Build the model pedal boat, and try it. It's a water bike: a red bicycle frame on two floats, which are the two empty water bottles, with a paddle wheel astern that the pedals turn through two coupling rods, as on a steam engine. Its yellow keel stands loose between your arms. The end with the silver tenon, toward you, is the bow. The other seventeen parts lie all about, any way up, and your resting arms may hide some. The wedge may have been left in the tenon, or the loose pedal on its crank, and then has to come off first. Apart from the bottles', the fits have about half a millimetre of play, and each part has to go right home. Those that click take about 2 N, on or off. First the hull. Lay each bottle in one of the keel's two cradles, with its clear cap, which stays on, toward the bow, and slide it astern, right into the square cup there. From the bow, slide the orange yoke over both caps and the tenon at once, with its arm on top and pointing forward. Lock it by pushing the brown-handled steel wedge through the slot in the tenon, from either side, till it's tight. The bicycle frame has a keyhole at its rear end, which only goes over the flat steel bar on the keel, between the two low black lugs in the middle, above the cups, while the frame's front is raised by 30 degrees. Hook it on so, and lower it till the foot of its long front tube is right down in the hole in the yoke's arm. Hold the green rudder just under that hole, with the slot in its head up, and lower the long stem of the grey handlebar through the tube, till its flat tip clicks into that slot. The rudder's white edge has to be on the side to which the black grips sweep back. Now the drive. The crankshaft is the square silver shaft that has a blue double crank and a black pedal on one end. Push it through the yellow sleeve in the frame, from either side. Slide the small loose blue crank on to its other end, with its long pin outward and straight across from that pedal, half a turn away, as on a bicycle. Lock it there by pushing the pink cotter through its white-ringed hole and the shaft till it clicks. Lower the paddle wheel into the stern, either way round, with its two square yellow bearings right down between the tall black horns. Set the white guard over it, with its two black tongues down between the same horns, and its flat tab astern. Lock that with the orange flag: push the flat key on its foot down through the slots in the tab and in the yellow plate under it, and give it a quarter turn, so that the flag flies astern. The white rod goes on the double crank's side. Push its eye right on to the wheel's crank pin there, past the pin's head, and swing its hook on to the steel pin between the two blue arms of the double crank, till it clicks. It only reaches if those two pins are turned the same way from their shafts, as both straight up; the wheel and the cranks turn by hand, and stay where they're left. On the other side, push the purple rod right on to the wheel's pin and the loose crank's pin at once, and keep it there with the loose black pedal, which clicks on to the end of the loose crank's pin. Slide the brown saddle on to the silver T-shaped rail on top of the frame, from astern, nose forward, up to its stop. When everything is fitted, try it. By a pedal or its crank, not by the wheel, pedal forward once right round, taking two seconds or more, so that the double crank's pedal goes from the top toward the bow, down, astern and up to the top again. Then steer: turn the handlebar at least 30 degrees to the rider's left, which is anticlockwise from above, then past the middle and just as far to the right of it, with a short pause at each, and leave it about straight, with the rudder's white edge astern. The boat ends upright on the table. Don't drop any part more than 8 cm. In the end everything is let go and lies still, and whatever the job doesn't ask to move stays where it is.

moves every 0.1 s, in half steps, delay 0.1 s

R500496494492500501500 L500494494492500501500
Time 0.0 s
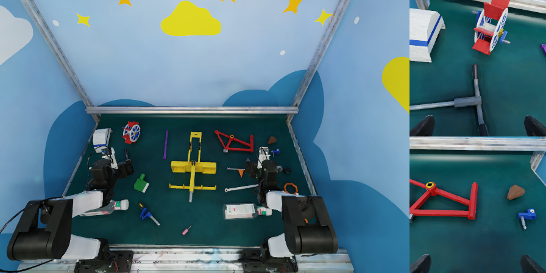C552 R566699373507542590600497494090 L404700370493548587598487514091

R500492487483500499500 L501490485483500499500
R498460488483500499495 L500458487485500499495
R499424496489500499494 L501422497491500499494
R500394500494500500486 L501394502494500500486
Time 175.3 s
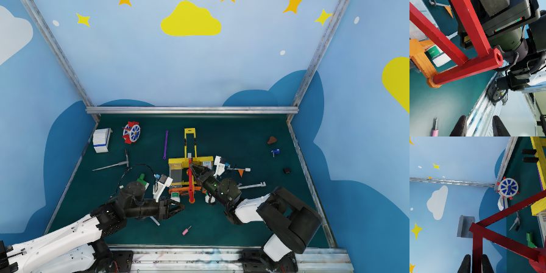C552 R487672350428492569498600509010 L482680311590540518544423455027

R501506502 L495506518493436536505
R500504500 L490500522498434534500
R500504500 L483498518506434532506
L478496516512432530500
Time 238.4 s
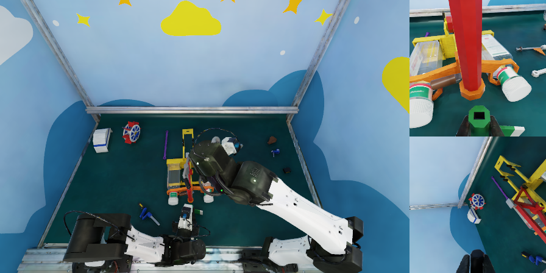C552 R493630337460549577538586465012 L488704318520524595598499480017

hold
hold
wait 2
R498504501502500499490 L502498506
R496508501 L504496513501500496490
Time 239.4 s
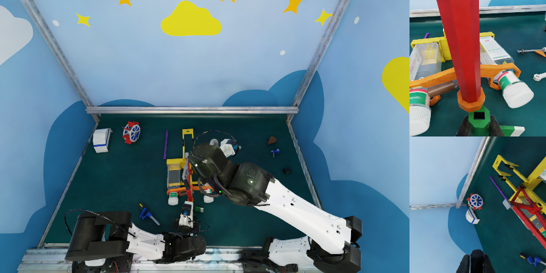C552 R492633337460550577538585464012 L488703321519524595598499480017

R497534503505500503490 L491504518
R495534504 L490504516
R495534504506500504490 L492502509
R495534504506500504490 L495502504
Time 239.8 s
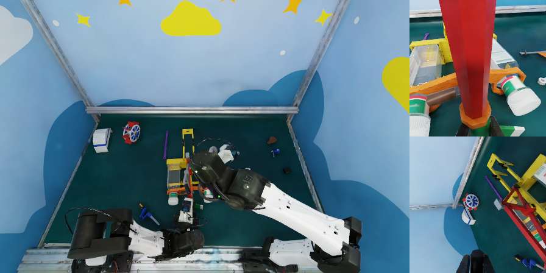C552 R492641337460550577539585464012 L488703324519524595598499480017

R495538504
R495534504 L496502499
R496524506503500503490 L494502500
R497516505 L494502500
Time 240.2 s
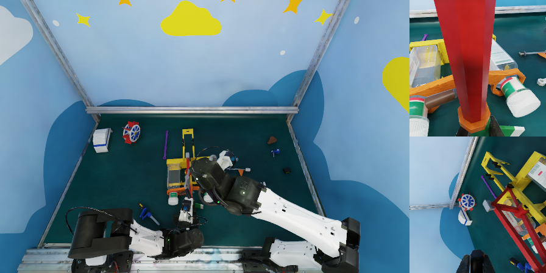C552 R492649337460550577539585464012 L488703324520524595598499480017

R497512503503500501490 L494502500
R498512501
R498512501
R499514503502500499490
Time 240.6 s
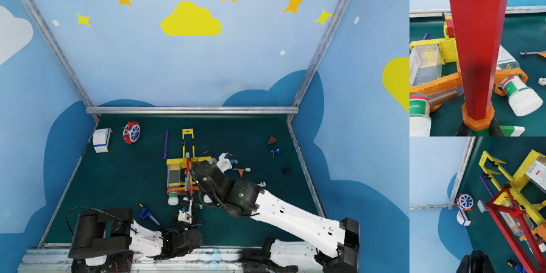C552 R492652337460550577538585465012 L487704324520524595598498480017

R498512501
R500512500501500497490
R501506502
hold
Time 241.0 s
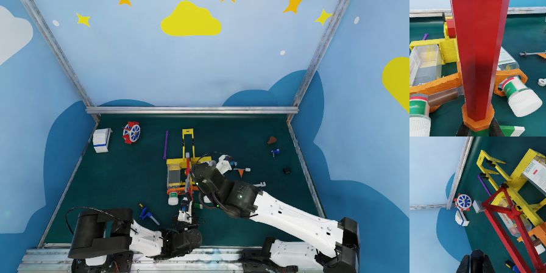C552 R492655337460550577539585464012 L487703324520524595598497480017

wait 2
R500502500
R500504500501500502490
R500508500
R501508502
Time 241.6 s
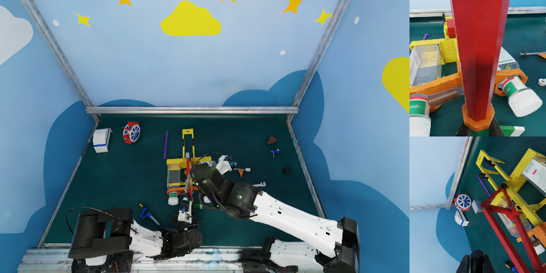C552 R492656337460550577539585465012 L487703324520524595598497480017

R498506501
R498506501
R498508501
R498510501
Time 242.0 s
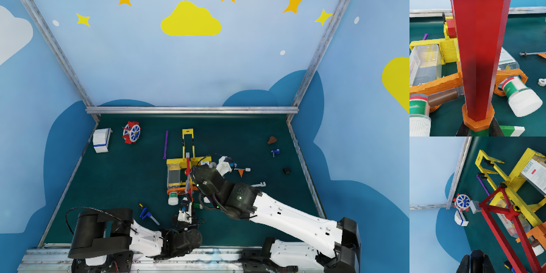C552 R492657337460550577538585465012 L487703324520524595598497480017

R498510501
R498510501
R498512501
R498512501
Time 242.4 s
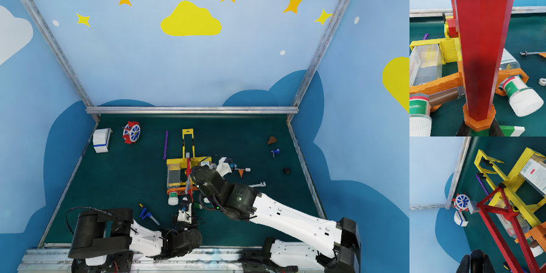C552 R492658337460550577538586465012 L487704324520524595598498480017

R498512501
R496512501
R496512501
R496512501
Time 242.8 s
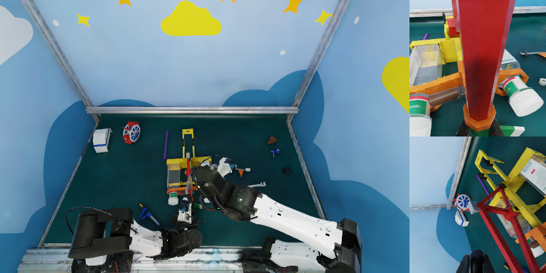C552 R493658337460549577537586465012 L487704324520524595598498480017

R497512503
R496512501
R496512501
R496512501
R498512501
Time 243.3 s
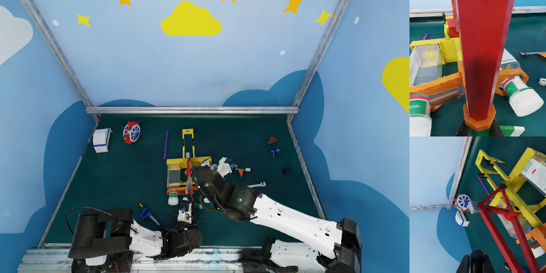C552 R493658337459548578537586466012 L487704324520524595598498480017

R498510501
R498510501
R497510499
R499508498
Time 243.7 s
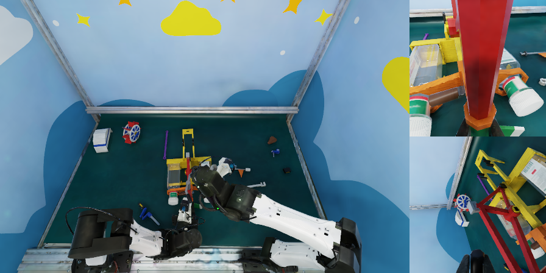C552 R492659337460549578538586466012 L487704324520524595598498480017

R501496497
R505486496
R503486495
R503494495500500500490
R501500496
R501504497502504499490
R502504499
hold
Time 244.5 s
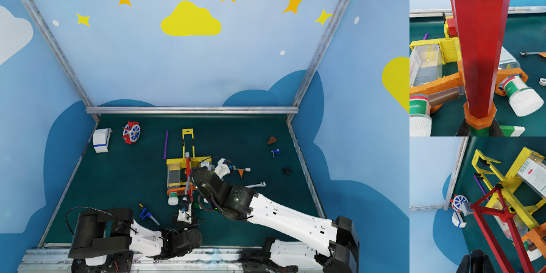C552 R492661338461550577539585465012 L487704324520524595598498480017

hold
hold
hold
hold
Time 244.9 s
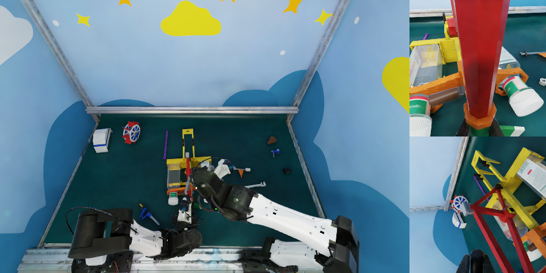C552 R492661338462550578538585464012 L487704324520524595598498480017

hold
hold
hold
hold
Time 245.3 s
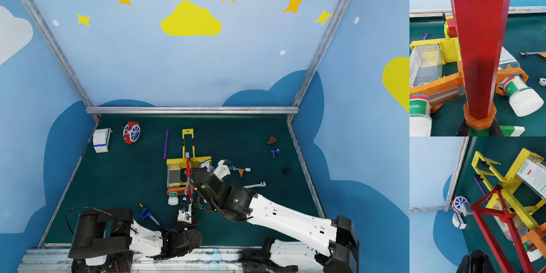C552 R492661337462549578538585465012 L487704324520524595598498480017

L500500500499498503490
L497500499
L497496499
L497494499
L497488499498500501490
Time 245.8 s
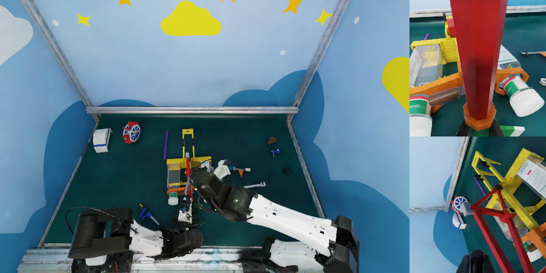C552 R492661337462549578538585465012 L487704324519524595598499481017

L500484500499502498490
L500484500
L502486499
L502486499
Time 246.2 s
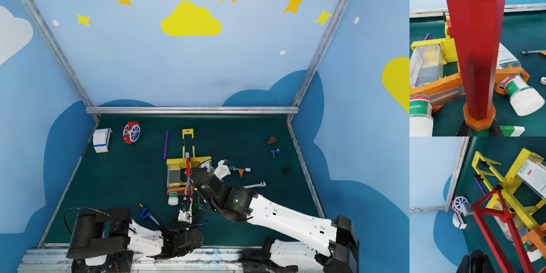C552 R492661337462549578538586465012 L487703324519525595598500480017

L502486499
L502486499
L502486499
L502488499
L502490499
L502496499
L500496500
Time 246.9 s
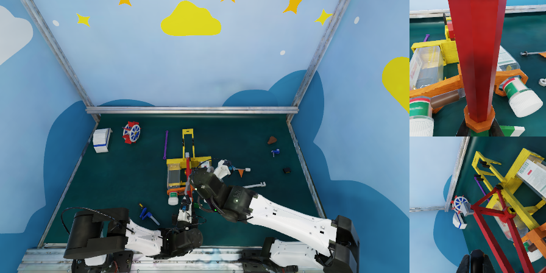C552 R492661338462549578538586465012 L487702324520525595598499480017

L500496500
L500496500
L500496500
L500496500
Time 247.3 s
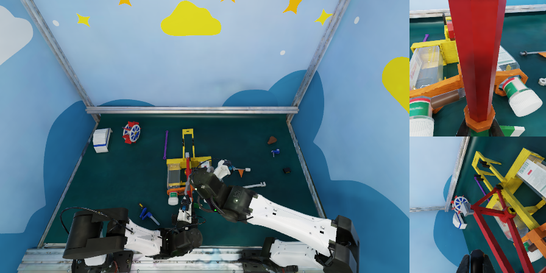C552 R492661338462549578538586465012 L487702324520525595598499479017

hold
L501496502
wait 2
L500500500500500500490
L498502501
L494504502499498503517
L494506500499498504517
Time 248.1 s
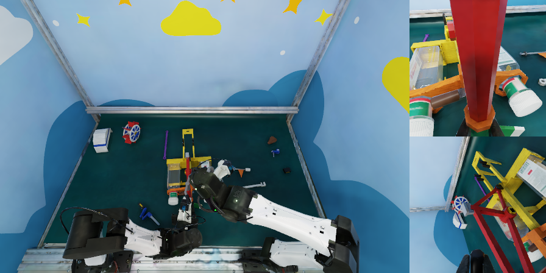C552 R492661338462549578538586465012 L487702324520525595598499479019

L487504494499496504514
L481508487501494508500
L474510479501494510500
L473510469501494515500
